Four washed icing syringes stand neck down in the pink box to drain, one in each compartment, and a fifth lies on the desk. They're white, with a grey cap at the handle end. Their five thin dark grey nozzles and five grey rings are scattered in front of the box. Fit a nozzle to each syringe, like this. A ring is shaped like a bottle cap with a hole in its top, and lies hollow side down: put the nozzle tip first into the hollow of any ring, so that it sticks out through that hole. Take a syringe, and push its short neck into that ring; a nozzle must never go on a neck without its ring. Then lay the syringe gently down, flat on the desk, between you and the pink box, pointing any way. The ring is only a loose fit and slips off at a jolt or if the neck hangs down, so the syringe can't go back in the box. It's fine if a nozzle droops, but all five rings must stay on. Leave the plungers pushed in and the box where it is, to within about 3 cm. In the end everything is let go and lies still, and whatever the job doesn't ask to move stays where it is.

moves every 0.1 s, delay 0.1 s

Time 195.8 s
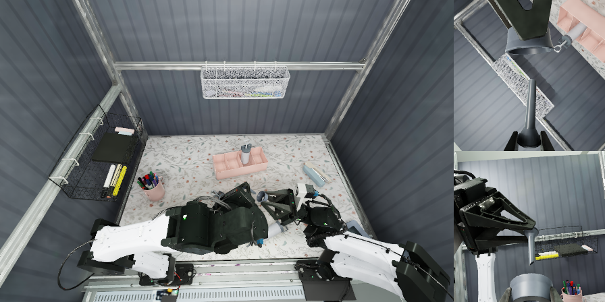C550 R525637316413452511507509599031 L512625320534538586432573495018

L515509496
L514509497
L512509498
L510507499501498498490
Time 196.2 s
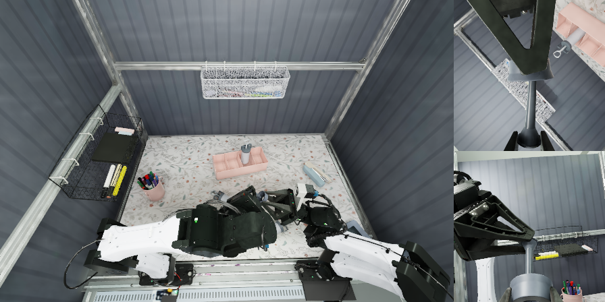C550 R525637316413452511507509599031 L516628318534539586431572496018

L509506500501498498490
L509506500501497497490
L509506500501497497490
L509506500501497498490
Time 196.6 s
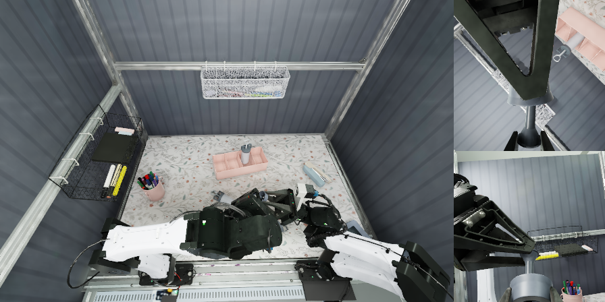C550 R525637316413452511507509599031 L519631318535539585430572495018

L509506500502498498490
L508505500502498498490
L507505500502498498490
L507503500502498498490
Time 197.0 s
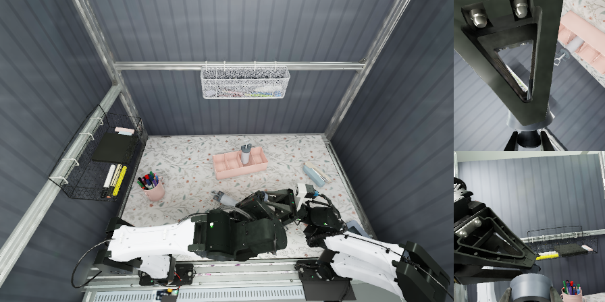C550 R525637316413452511507509599031 L522634318534539585431572495018

L507504501501498498490
L505503501501498498490
L503501501501498498490
L502501501
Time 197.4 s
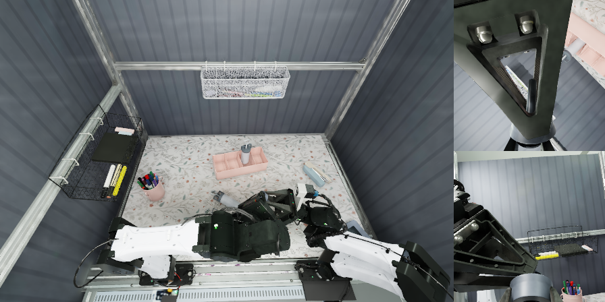C550 R525637316413452511507509599031 L523635317535539586431572495018

hold
hold
hold
hold
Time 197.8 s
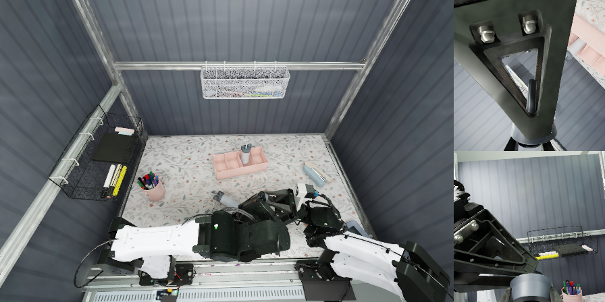C550 R525637316413452511507509599031 L523635318534538586432573495018

hold
hold
hold
hold
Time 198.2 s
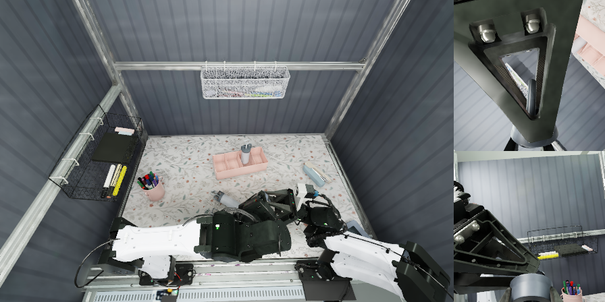C550 R525637316413452511507509599031 L524635318534537587432574495018

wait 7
L499499499
L497497499
L491493500
L486488501
L478481502
L472474504
L464465506
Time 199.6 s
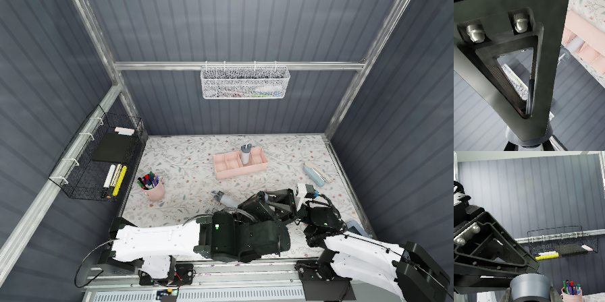C550 R525637316413452511507509599031 L522635318533538586431572495018

L459460507501499497490
L461465507
L467472507
L479484505
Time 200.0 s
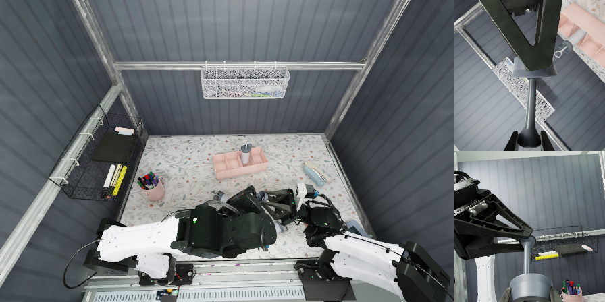C550 R525637316413452511507509599031 L515627318535538586432573495018

L488491504
L493493503
L494493503
L496494503
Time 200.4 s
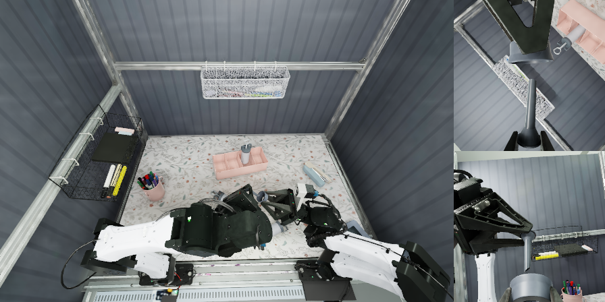C550 R525637316413452511507509599031 L513626318534538586432573495018

L499496502
L499497502
L498496502
L496494503
L495493503
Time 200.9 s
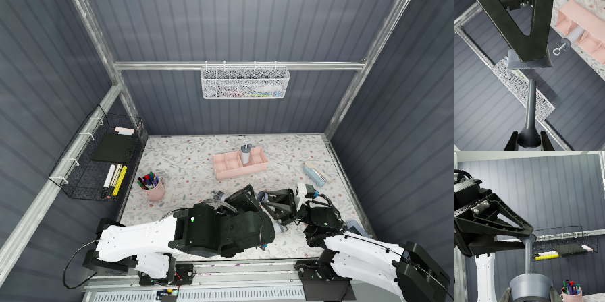C550 R525637316413452511507509599031 L514627318534538586431572495018

L495493504
L495493504
L495493503
L496494502
L496494502
L496494502
L496494502
L496495501
L497495501
L498496501
L499498500
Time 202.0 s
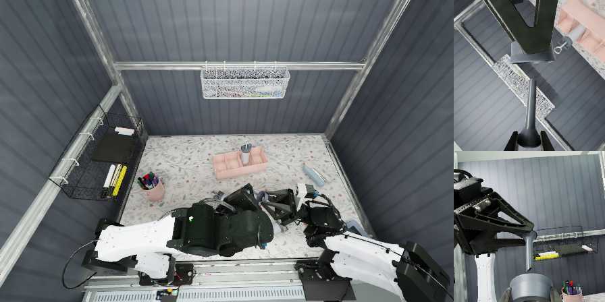C550 R525637316413451511507509599031 L514626319534537586432573495018

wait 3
L501502499
L502503499
L505507499
L507510498
L511513498
L513516498
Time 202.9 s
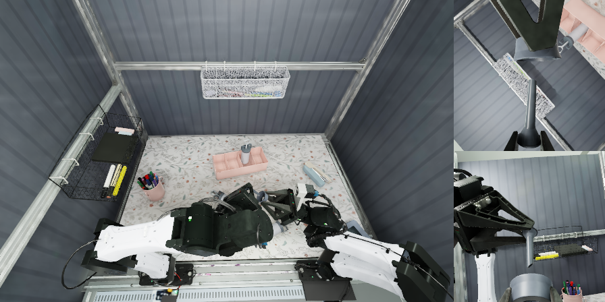C550 R525637316413451511507509599031 L514625319534537587433574495018

L514516498
L515517498
L516518498
L516519497
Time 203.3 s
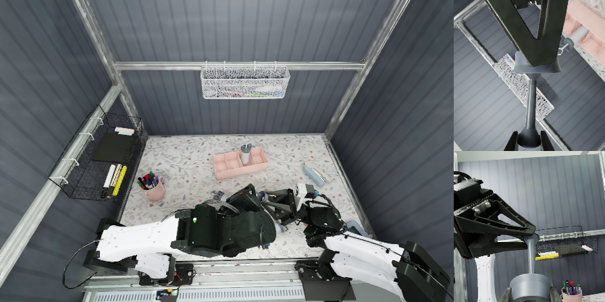C550 R525637316413451511507509599031 L516627319534536587434575495018

L516519497
L516519496
L515517497
L514517497
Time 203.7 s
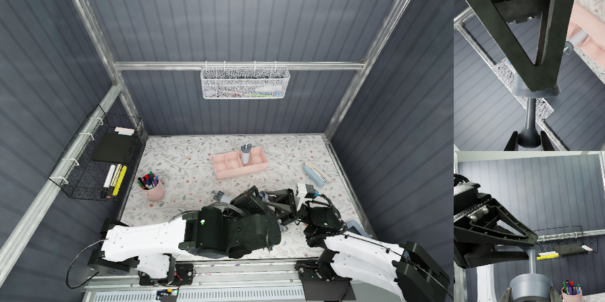C550 R525637316413451511507509599031 L518630319534536587434575494018

L514516497
L514517497
L514517496500501503490
L513517496500501503490
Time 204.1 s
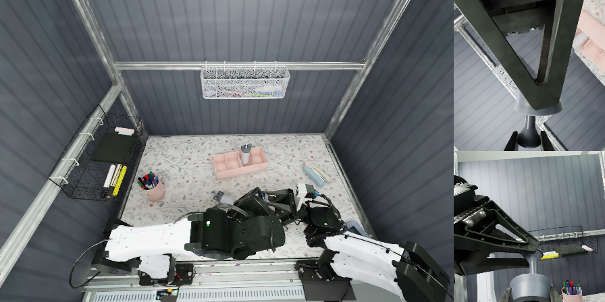C550 R525637316413451511507509599031 L520631319534536587434575494018

L510514497500501503490
L508513498
L507512498500501503490
L507512498500501503490
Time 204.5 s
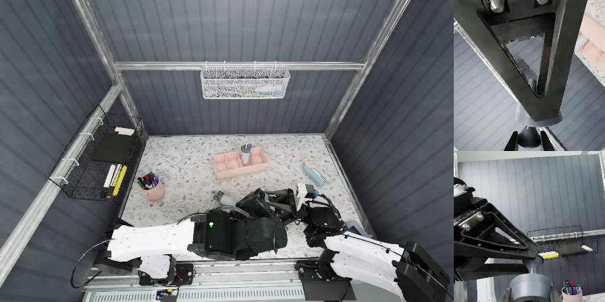C550 R525637316413451511507509599031 L522632318534536587434575495018

L507512498500501503490
L506510498500501503490
L504507498
L502503498
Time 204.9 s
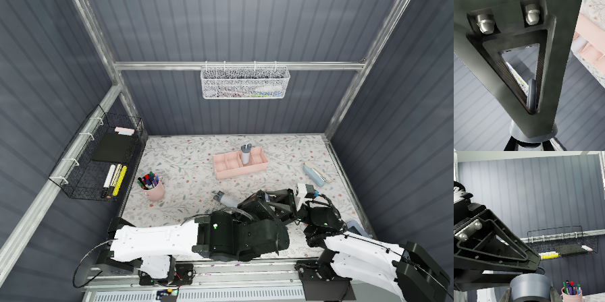C550 R525637316413451511507509599031 L523634318534537587433574495018

hold
hold
hold
L500500500500500501518
L500501500500500501518
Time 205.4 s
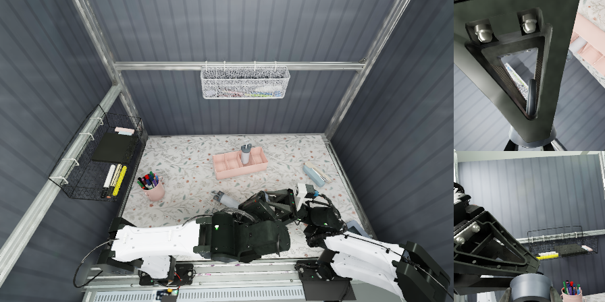C550 R525637316413451511507509599031 L523635318534537587432574495020

L500501500499500501513
hold
hold
hold
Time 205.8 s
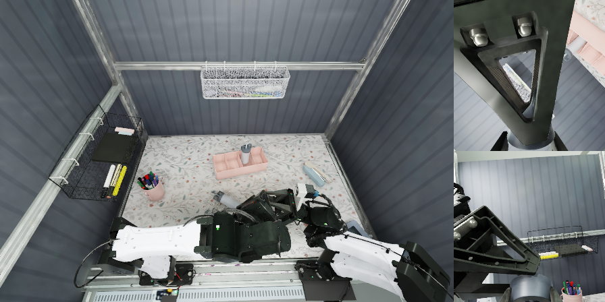C550 R525637316413451511507509599031 L523636318533537587431573495035

L499496500
L498495500
L494491502499500497500
R500501501 L489489503
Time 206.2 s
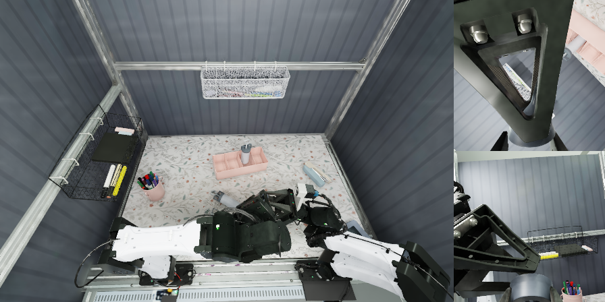C550 R525637316413451511507509599031 L523635318533537587431572495035

R501504501500501499490 L483484509499498493500
R502507502499502498490 L477478514499496489500
R503512503499504497490 L473478524498493483500
R505517505498505495490 L475483529497491478500
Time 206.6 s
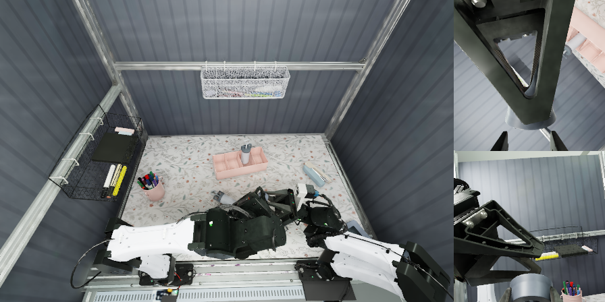C550 R525637316413451511507509599031 L521633319533537587433574494035

R505523507497507494490 L480492531497491476525
R504528509496508492490 L487497531496491474525
R503529510496508492490 L491498531496491472513
R503529512495509492490 L493497531497491469500
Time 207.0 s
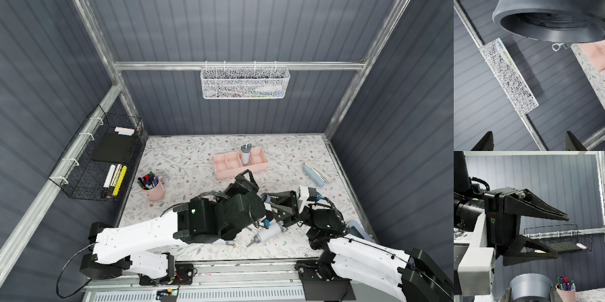C550 R527639315412454513511507599031 L511630331528533590452586483059

R503528514495509492490 L494498530497491468500
R502528513495509492490 L495498530498491467500
R502528514495510492490 L496499530498491467500
R502528513495510492490 L497501530498491467500
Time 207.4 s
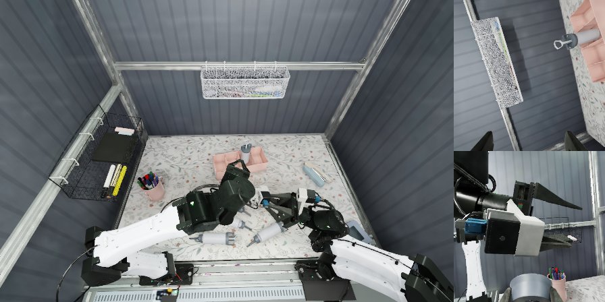C550 R528644317411459519518507598031 L508633342524530592476594475059

R502527513495510492490 L498503530499491467500
R502527513495510492490 L499504530499491466500
R502527513495510492490 L502508530499491466500
R502528514495510492490 L504511531499491467500
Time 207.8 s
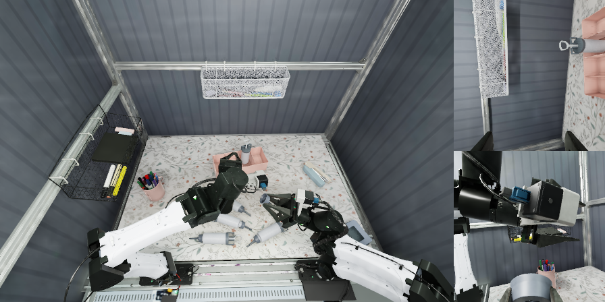C550 R529647320411463526525507596031 L506636351520527594505596471059

R501527513495509492490 L507516531499491468500
R500526512495509492490 L507518531499490468500
R500525512496509492490 L507520531499490467500
R500524511496509492490 L507520531499489467500
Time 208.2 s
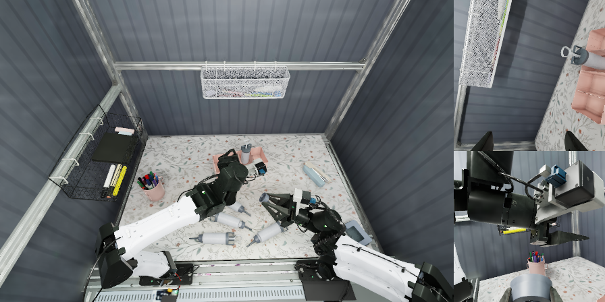C550 R529651322411468533532507594031 L506643360516526595528591471059

R500523511496509492490 L507523531500489467500
R500521511496509492490 L509525531500489467500
R500519511497509493490 L509528530500489468500
R500517512497509493490 L509529530500489468500
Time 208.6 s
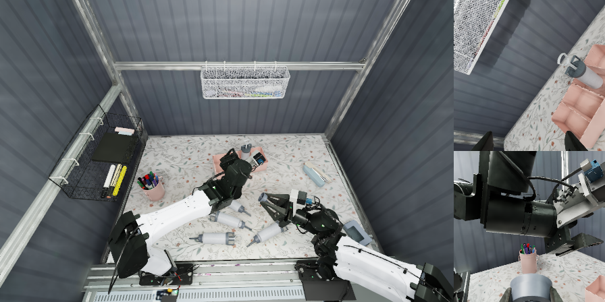C550 R529655325412475540539507592031 L509653371510526596557577474059

R500513509498507495490 L506518521501492475500
R499511509498507495490 L506519520501492476500
R499509509498507495490 L507521521501491475500
R499506508499506496490 L506520519501492478500
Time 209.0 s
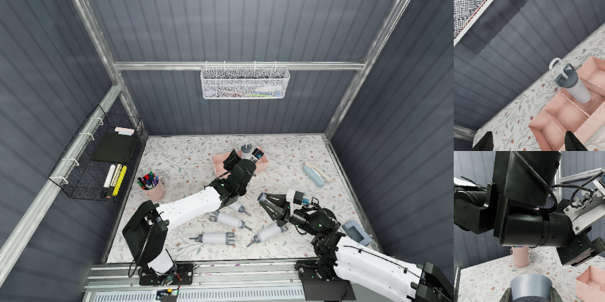C550 R529658327413480545545506589031 L512662377506526596575562478059

R499503509499506496490 L507524521500491479500
R499503509500506496490 L508521522501490477500
R498503508500506497490 L507515522502490478500
R498505508499506496490 L508518523502490478500
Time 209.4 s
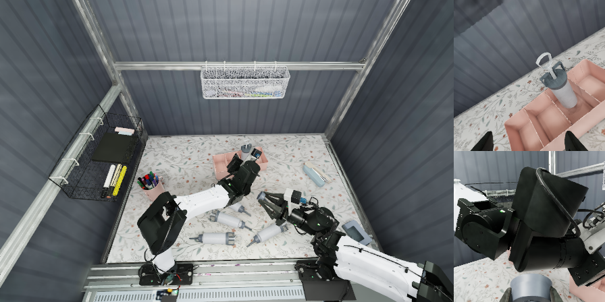C550 R528659328414483549549505587031 L515674383503529595585549482059

R498504508499506496490 L508520523502489477500
R499501509499506496490 L509518523503490478500
R498501509500507496490 L509522523502490478500
R497502509499507496490 L509524523502489478500
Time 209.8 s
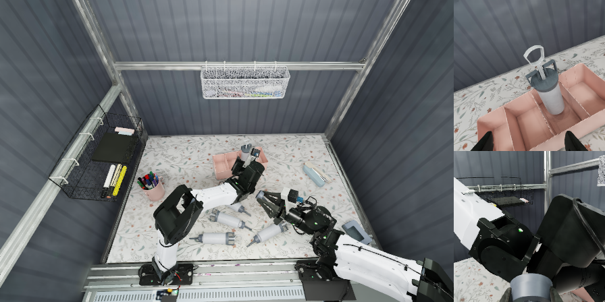C550 R528660330416486552552504585031 L519684388500531595594533489059

R497504508499506496490 L510523523502489478500
R498503509499506496490 L509525523502490480500
R499502509500506497490 L506524521502491483500
R498501507500505497490 L503520520502492485500
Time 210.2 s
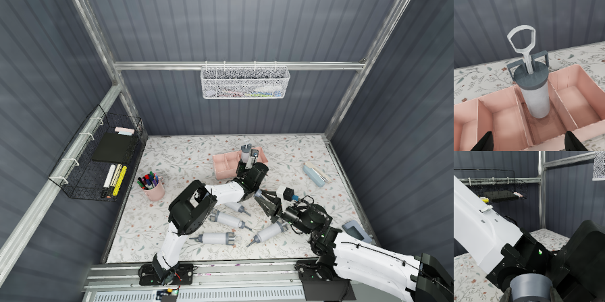C550 R526662332418491556556503583031 L523693393498533594598518496059

R499499506500505498490 L502516519502493488500
R499498504500504498490 L500507514503495491500
R500499504500503499490 L499505513503496493500
R500500504500503499490 L498505512503497494500
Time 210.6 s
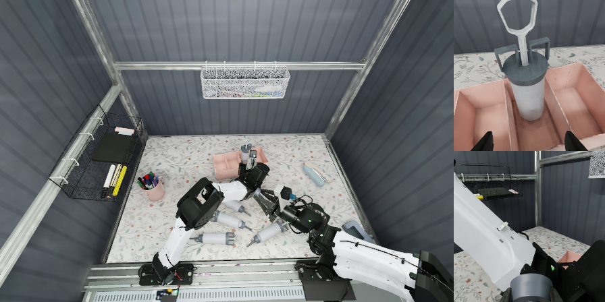C550 R525662333419493559559502581031 L525701398496534594600508501059

R499501504500503499490 L498506513502497495500
R499500504500503499490 L498507512502498496500
R499498503 L498506511502498497500
R500497502 L499506510502499497500
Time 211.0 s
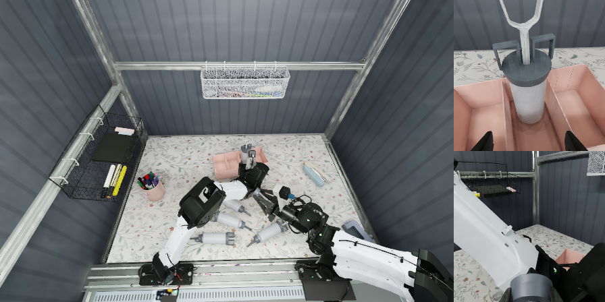C550 R525663334420495560560501580031 L525703400495534594600505504059

R499497502501502499490 L500506511502499497500
R499498502 L500505510501499497500
R499498502 L500503509501499497500
L499501507
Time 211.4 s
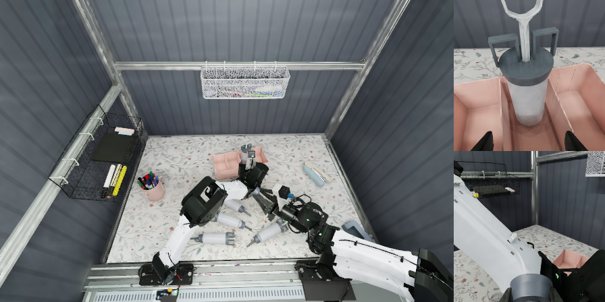C550 R525662335421495561561501579031 L525705402495533594600504505059

L499501505
L499502505
L498502505
L498502505
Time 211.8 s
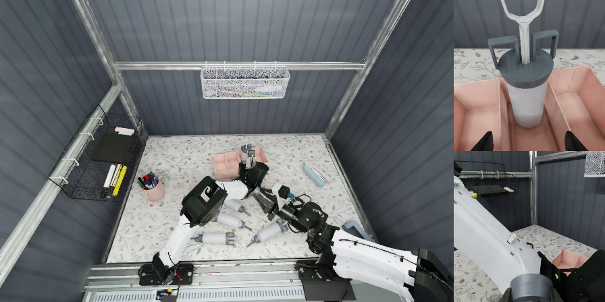C550 R525662335421495561562500579031 L525705402495533594600502505059

L499501504
L500500503
L501499501
L501498500
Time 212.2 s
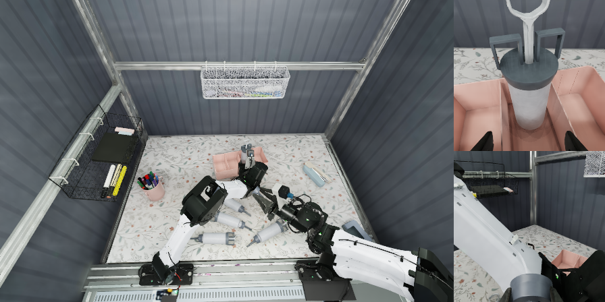C550 R525662335421495562562500579031 L525706403494533594600502505059

hold
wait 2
L500500503
L500499507
L499499516
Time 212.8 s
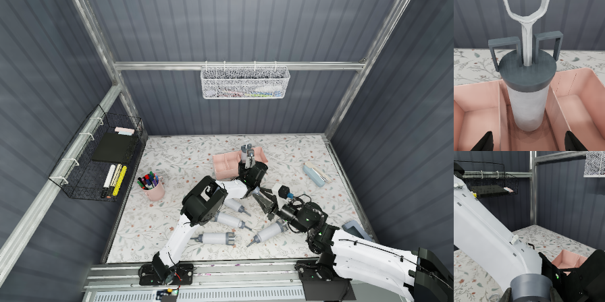C550 R525662335421495562562500579031 L525706403495533594600501505059

L497501523
L495503527
L495506527498501504500
L497507521498502504500
